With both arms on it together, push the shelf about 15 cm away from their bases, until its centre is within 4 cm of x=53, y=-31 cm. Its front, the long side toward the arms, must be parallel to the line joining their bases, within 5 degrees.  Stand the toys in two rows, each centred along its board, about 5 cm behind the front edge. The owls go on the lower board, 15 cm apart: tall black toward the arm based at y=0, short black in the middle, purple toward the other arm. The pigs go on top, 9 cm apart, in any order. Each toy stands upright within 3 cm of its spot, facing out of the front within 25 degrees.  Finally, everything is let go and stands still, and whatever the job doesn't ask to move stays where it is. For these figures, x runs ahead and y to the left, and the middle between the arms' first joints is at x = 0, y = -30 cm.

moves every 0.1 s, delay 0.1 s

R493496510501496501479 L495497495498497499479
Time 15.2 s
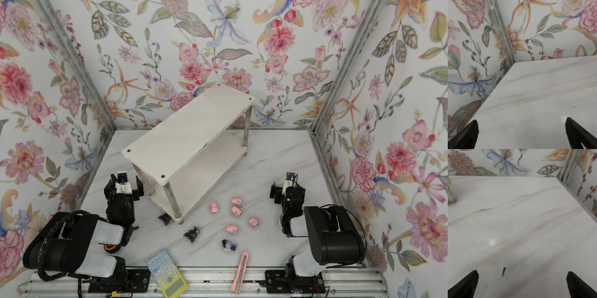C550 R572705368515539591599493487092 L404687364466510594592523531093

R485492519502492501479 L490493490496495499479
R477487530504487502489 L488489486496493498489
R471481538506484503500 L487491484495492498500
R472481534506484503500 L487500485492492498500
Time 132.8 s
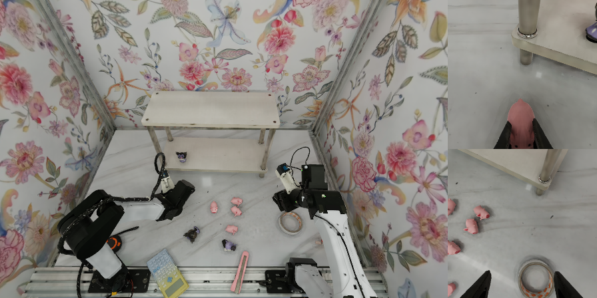C550 R557676340475582552590500543066 L446705365468556576592499539022

L499495499
L499497500
L500496502
L501495502
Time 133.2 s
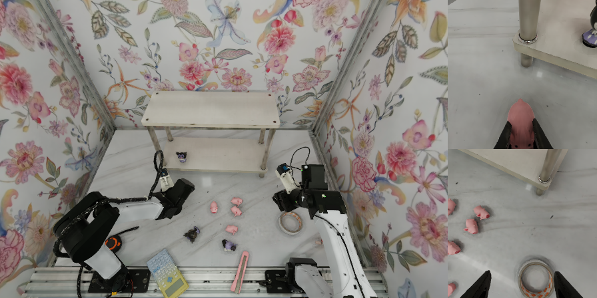C550 R557676340475582552590500543066 L445705364467557575592501539022

L502495503
L502495503
L501496502
L500498501
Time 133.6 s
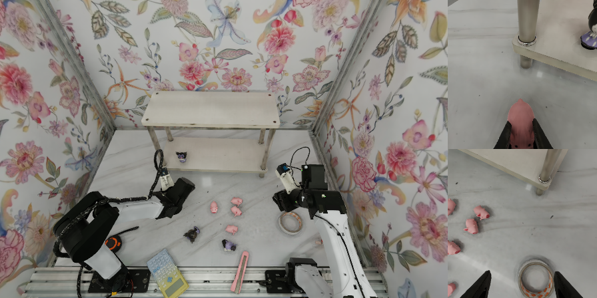C550 R557676340475582552590500543066 L446704365468557575592501539022

hold
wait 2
L504483503500501500500
L507466506500503501500
L510445508500505501500
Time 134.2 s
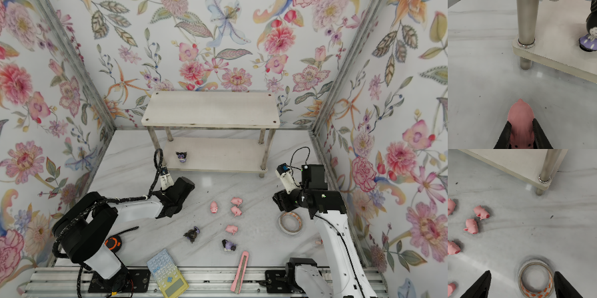C550 R557676340475582552590500543066 L447700366468557576592500539022

L510436507499507501500
L508436503497508503500
L506440500494509504500
L505444498493510505500
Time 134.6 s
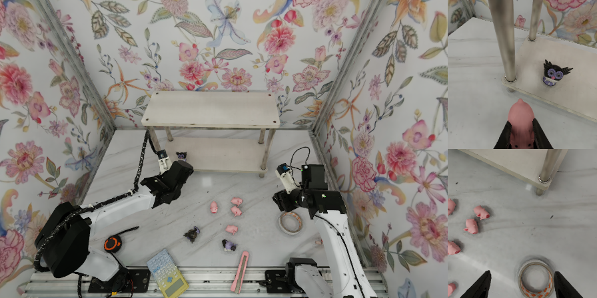C550 R557676340475582552590500543066 L451675370475554581594495532022

L504444497492510505500
L502443495493511505500
L501442493494511505500
L499442490495512504500
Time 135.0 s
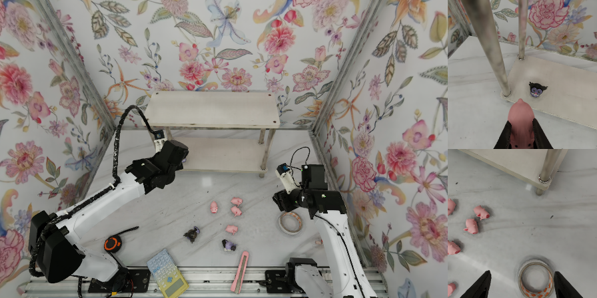C550 R557676340475582552590500543066 L453652371482554582597496524022

L498441489496512504500
L498442495497513503500
L498443501497514503500
L502457519495515504500
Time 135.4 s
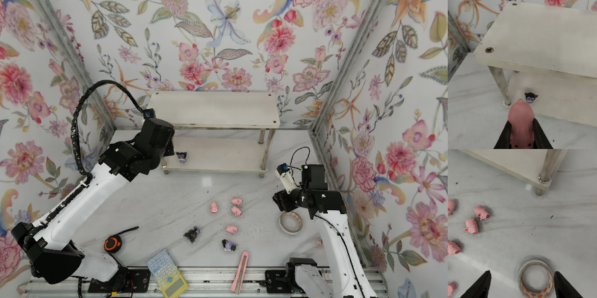C550 R557676340475582552590500543066 L451627369491551585599494514022

L507473535492516505500
L510496545490516505500
L511508545490516505500
L511514537492514503500
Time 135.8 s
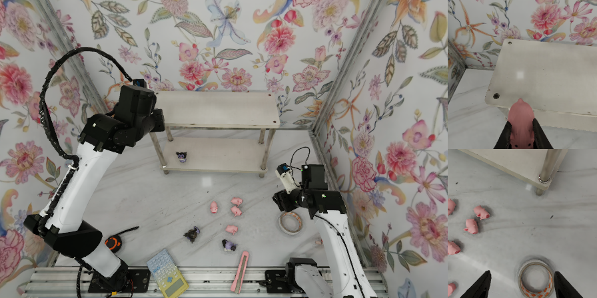C550 R557676340475582552590500543066 L449616382498554584600497504022

L511510531495512502500
L511509525497510500500
L510508523498508500500
L509510521498506500500
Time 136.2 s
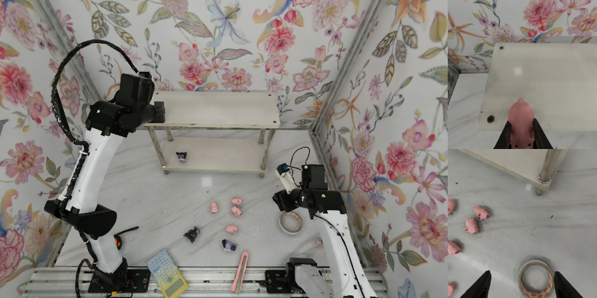C550 R557676340475582552590500543066 L449617389504557582600498497022

L509511521499504500500
L509512519499503499500
L509512518
L509512517
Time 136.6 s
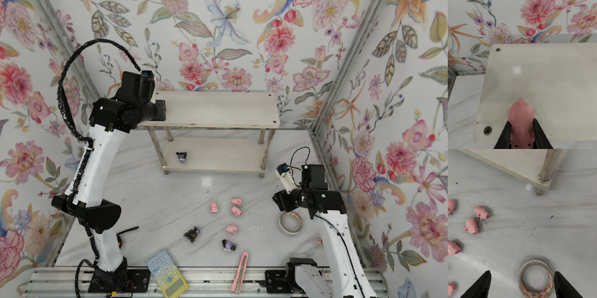C550 R557676340475582552590500543066 L449619392505558581600499495022

L509511517
L509511517501501499500
L509511516
L509510515
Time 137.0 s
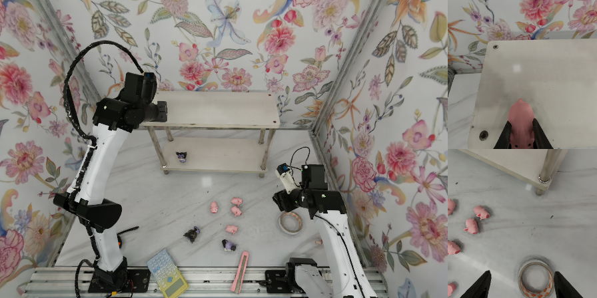C550 R557676340475582552590500543066 L450621393505559580600499495022

L508511515
L507506512503500498500
L507500510505500497500
L506498508505500497500
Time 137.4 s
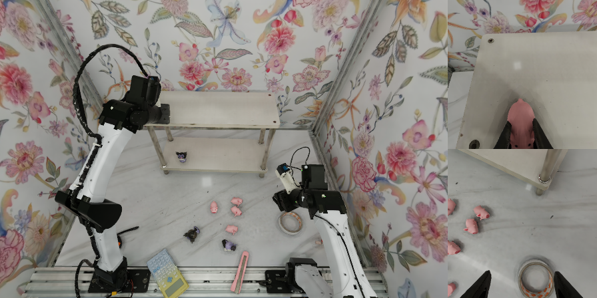C550 R557676340475582552590500543066 L451627395504562578600500495022

L506496506506500497500
L505494506506500497500
L505496506506500497500
L505497506505500497500
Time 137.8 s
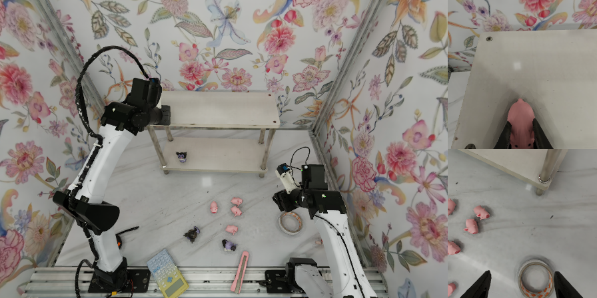C550 R557676340475582552590500543066 L451628395504561579600500495022

L505498506505500497500
L505497506504500498500
L505497506504500498500
L505497506503500498500
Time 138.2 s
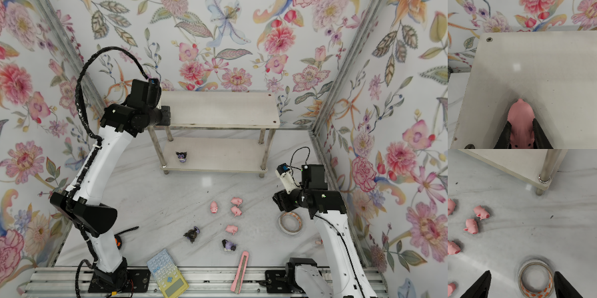C550 R557676340475582552590500543066 L451628395505560580600500495022

L505497506503500498500
L505497506503500498500
L505498506503500498500
L504499505
L503500503
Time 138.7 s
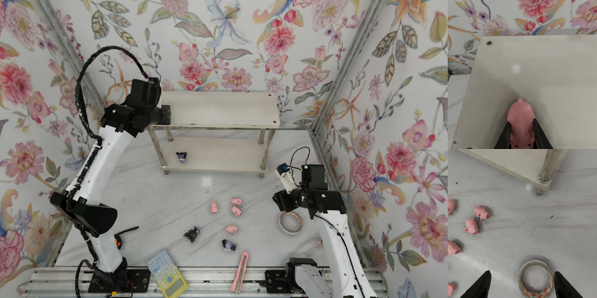C550 R557676340475582552590500543066 L451627397505558581600499495022

hold
hold
hold
hold
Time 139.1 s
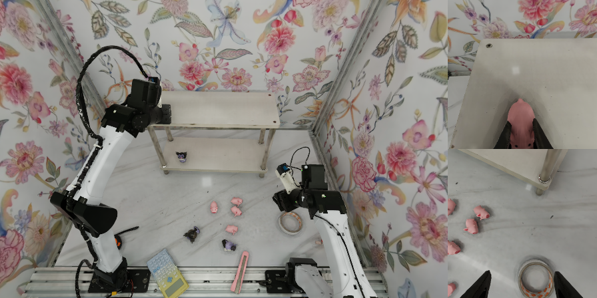C550 R557676340475582552590500543066 L451627397505557582600498495022

hold
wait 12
R493503500499493497510 L500502500499500500534
R487506501498486493510 L500502500499500500534
R483508501498481490505 L499496494499500500520
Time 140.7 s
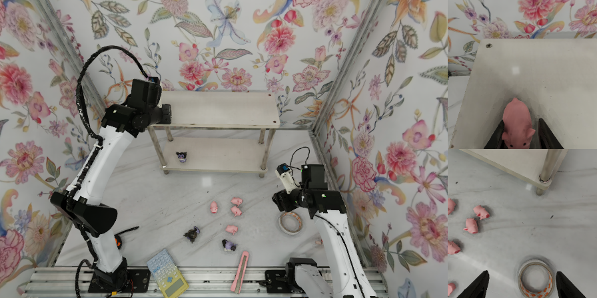C550 R556678340475583550588499547075 L451627397505557582600498495055

R482507501499478487500 L499490487
R483506501500477486500 L497481476
R484506501500477486500 L495472466500501500500
R490505500500483489500 L494474470
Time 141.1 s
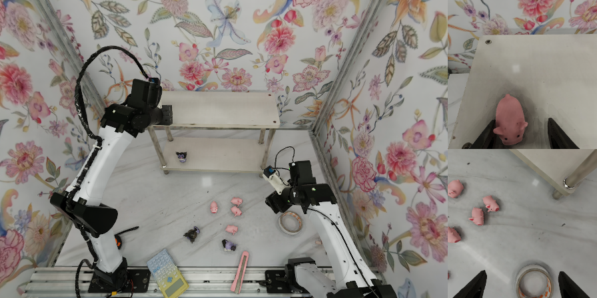C550 R549681341473587542574491566075 L452626394505560580600499494055

R493504499500486491500 L488484464498503500500
R493503499500486491500 L483496460496505501500
R490504499500485491500 L480508455493508502500
R492503499500488492500 L486506466495508501500
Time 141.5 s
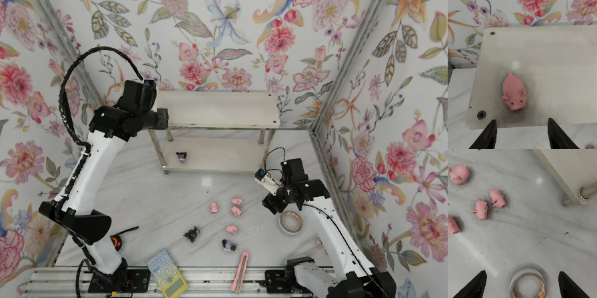C550 R546682341474589538563486576075 L448625383507563577600500492055

R493504498500488492500 L488510471495508501500
R493504499500487492500 L490517472494510501500
R491505499499485491500 L488525468493511501500
R493504499499489493500 L491513476496509500500
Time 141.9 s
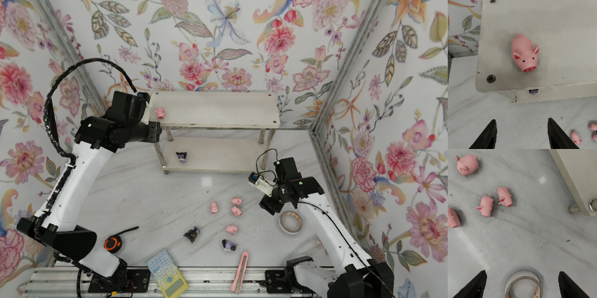C550 R544684341475591534552483583075 L443633374509571570599502486055

R493503498500488492500 L492510478499509499500
R492504497500487492500 L493514480499510499500
R490505497499485491500 L489526475497510499500
R494504498499489493500 L493516483499509499500
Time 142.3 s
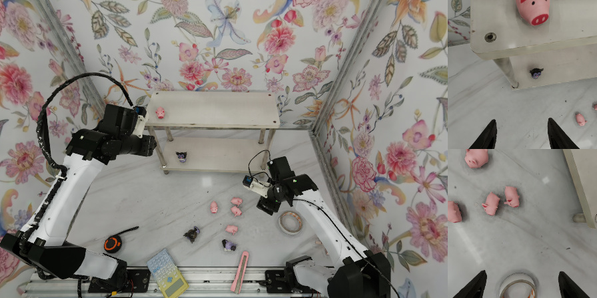C550 R540685340477592531540480589075 L438641366512575565598501480055

R494504498499489492500 L495514484500509498500
R494505497499488492500 L495515484501510498500
R490506497499485491500 L491525479499510499500
R494505497499488492500 L494516484500509499500
